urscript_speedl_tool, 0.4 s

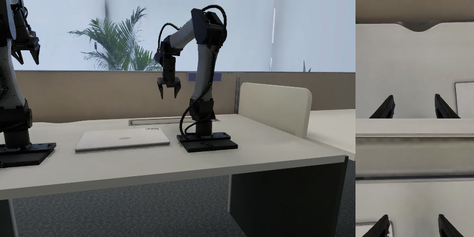R -44 104 1046, -3 94 35, 98 -5 21, 63. L -595 -51 873, -10 87 48, 98 0 22, 52. Camera 252, 0 20 98, 100 0 0

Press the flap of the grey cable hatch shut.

speedl(in_tool([0.000, -0.001, 0.000, 0.00, 0.01, 0.00]), a=5) # right
rq_move(84) # right
speedl(in_tool([0.000, 0.000, 0.000, 0.00, 0.00, 0.00]), a=5) # left
rq_move(113) # left
